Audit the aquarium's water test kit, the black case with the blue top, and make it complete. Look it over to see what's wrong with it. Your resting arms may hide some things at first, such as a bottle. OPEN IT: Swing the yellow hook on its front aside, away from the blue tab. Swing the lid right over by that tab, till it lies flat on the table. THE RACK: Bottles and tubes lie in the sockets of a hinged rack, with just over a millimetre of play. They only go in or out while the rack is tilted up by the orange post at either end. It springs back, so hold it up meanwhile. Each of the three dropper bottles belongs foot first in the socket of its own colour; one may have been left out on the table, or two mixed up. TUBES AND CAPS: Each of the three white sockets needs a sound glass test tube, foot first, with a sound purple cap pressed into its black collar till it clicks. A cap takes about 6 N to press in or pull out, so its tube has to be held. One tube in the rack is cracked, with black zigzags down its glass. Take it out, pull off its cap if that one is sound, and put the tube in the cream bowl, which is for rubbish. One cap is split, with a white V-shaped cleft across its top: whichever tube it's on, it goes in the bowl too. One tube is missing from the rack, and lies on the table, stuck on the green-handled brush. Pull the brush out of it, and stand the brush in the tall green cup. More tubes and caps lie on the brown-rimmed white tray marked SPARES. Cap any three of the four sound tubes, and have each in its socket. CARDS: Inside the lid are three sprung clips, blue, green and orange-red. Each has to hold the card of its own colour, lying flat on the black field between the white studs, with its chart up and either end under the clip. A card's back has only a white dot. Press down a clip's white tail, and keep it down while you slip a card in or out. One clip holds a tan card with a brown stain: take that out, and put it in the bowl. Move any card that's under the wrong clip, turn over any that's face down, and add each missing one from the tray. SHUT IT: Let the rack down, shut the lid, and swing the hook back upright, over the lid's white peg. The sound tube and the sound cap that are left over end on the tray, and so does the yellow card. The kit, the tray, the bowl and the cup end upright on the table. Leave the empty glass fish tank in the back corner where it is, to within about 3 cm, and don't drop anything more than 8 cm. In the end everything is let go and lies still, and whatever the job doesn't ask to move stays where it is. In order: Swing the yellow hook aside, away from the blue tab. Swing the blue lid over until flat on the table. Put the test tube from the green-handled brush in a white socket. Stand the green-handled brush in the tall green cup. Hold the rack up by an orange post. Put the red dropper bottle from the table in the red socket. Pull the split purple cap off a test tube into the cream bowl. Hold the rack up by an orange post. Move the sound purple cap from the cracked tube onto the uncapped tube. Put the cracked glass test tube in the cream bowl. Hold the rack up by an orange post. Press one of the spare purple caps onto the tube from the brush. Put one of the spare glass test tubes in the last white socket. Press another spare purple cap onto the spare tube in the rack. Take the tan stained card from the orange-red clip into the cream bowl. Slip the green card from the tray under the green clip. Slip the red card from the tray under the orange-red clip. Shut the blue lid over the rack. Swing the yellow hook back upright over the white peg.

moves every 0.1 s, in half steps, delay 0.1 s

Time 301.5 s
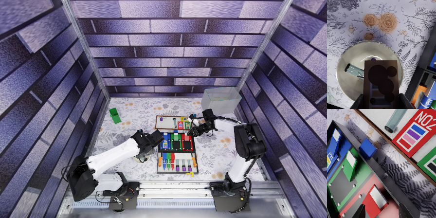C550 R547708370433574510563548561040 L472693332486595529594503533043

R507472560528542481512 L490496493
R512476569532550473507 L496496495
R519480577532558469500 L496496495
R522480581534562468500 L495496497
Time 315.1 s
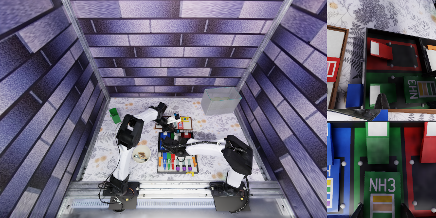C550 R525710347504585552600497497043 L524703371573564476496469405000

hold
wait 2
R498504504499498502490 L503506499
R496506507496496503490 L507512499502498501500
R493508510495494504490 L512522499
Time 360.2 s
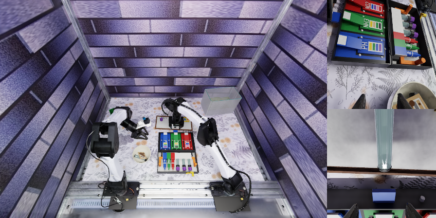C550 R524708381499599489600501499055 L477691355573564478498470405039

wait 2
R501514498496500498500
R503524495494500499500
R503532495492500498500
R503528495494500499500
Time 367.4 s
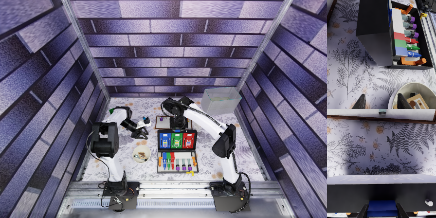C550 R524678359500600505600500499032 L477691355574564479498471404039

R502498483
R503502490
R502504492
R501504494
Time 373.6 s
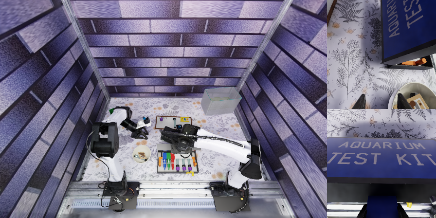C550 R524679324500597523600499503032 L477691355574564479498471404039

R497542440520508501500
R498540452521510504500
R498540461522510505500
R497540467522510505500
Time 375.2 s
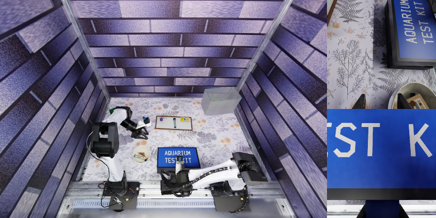C550 R523707303500588547600500500032 L477691355574564479498471404039

R497520505512502499500
R497516505512502499500
R497516505510502498500
R497518505510502498500
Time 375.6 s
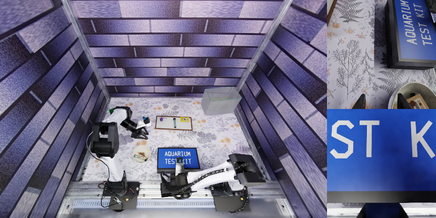C550 R523710302500587549600500500032 L477691355574564479498471404039

R497518505509502500500
R496514507509502500500
R496508507509502500500
R498506508510502498500
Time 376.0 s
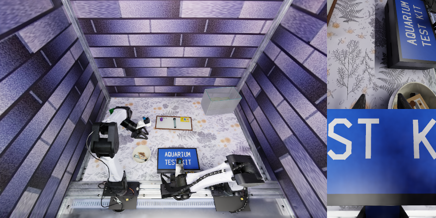C550 R523712302500587549600500500032 L477691355574564479498471404039

R501506507510502498500
R501506507510502498500
R501506507508502497500
R501506507508502497500
R501506507
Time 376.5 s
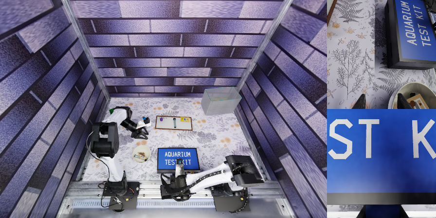C550 R523712302500585552600500500032 L477691355574564479498471404039

R500506504
R501504503
R501504503
R501504503
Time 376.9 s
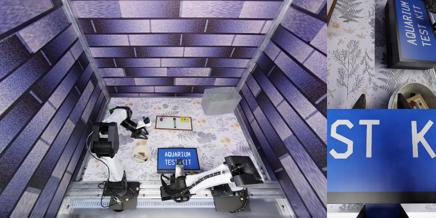C550 R523712302500585553600500500032 L477691355574564479498471404039

R499504502
R499504502
R499504502
R498506504
R498504504
R499504502
R501504503499500497521
R501504503499500497521
R501502503498500499513
R503494504
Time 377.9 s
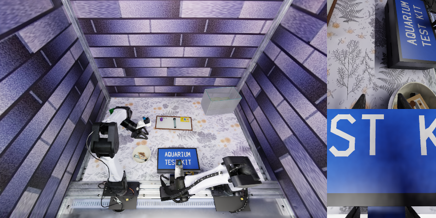C550 R522714302500585553600500500052 L477691355574564479498471404039

R504494502
R504494500
R504494497
R504494497
R504484493
R503474486
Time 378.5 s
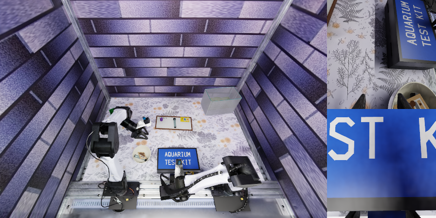C550 R523714303500585553600500499052 L477691355574564479498471404039

R507452474
R508434466
R537418467499498511500
R571416480499500515500
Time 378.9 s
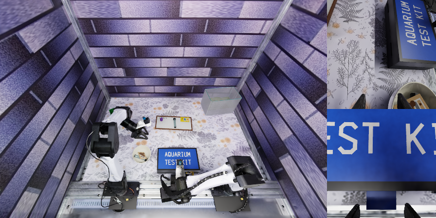C550 R524708300500585553600500501052 L477691355574564479498471404039

R594428492498500517492
R598446496499500515492
R583466495501498512484
R579494495503496517484
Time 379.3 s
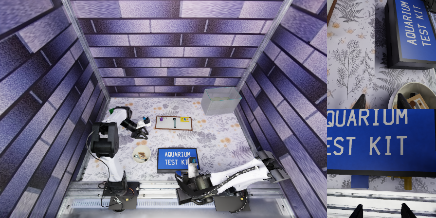C550 R536695298489585551599512503042 L477691355574564479498471404039

R573514497502496521484
R566522502503498524484
R532524503503500524484
R505526503504502522487
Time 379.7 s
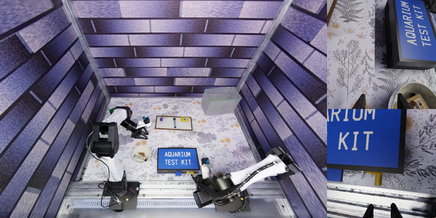C550 R551698297478585549598521507015 L477691355574564479498471404039

R492530503504502518490
R487526500504500518493
R483516498502500519500
R483512498503500517500
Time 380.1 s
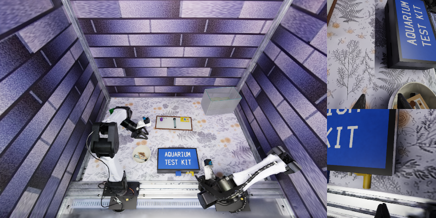C550 R553703298476584549597523508000 L477691355574564479498471404039

R483510498503502517500
R485510499503500515500
R487510500503500515500
R486506502503502515500
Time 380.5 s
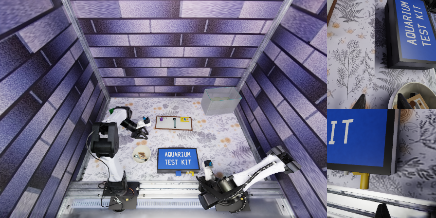C550 R553706297473583549596527508000 L477691355574564479498471404039

R484502501503502513500
R484496501503502511500
R487494500504502509500
R488494501504502509500
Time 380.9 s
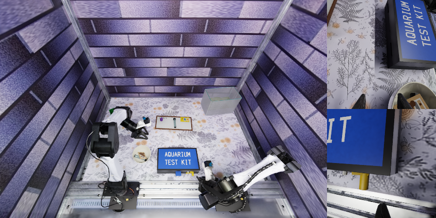C550 R552707297471583548595529508000 L477691355574564479498471404039

R488496501504502509500
R490496502504500506500
R495498502
hold
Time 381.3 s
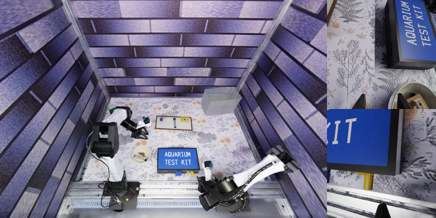C550 R551707297468581550594533508000 L477691355574564479498471404039

hold
hold
hold
R498510508
R496516516496500498500
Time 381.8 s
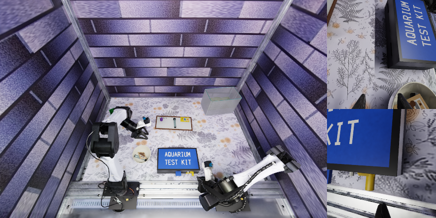C550 R551707297467580550594533508000 L477691355574564479498471404039

R492524520
R486526518
R481528511493492501500
R478530507493492501500
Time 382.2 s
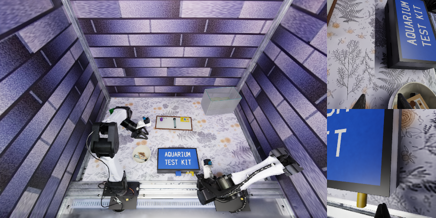C550 R551711302470580552595532506000 L477691355574564479498471404039

R480522499493492501500
R481512493493492501500
R482502491493492501500
R484500492493496501500
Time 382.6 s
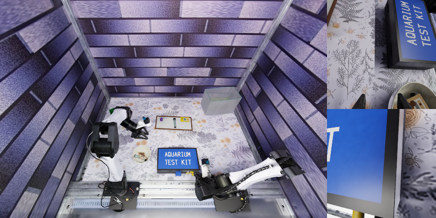C550 R549713303469580551595532508000 L477691355574564479498471404039

R482496491493496501500
R478494491493496501500
R473486491492496503500
R469480491492498503500
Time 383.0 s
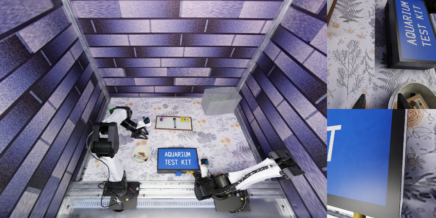C550 R549714304470580552595530508000 L477691355574564479498471404039

R467478490492498503500
R469480491492496503500
R471484492493496501500
R466482492493496505500
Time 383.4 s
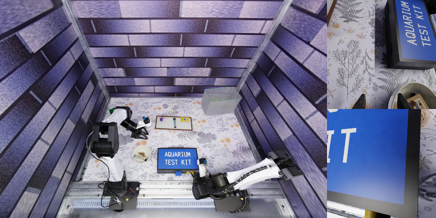C550 R547712303471581551595529508000 L477691355574564479498471404039

R464482491493498505500
R464482491493498510500
R467482490492498512500
R467482490492498512500
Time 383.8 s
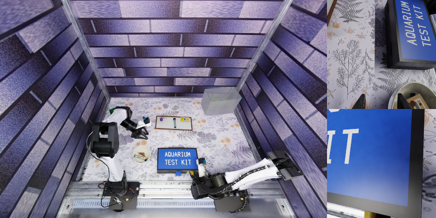C550 R547712304473581552596526508000 L477691355574564479498471404039

R467482490492498512500
R467482490492498512500
R469484491492498512500
R476490490495498511500
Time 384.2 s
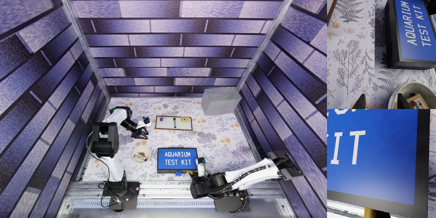C550 R544710303471581550595530508000 L477691355574564479498471404039

R489498495495498504500
R500502496
hold
hold
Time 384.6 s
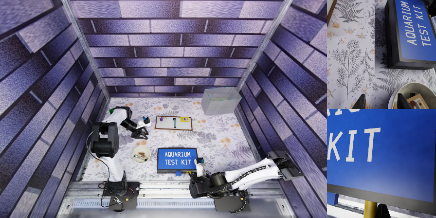C550 R542710302469582549595532508000 L477691355574564479498471404039

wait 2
R507496499
R515492497
R526476489
R535466480503502499500
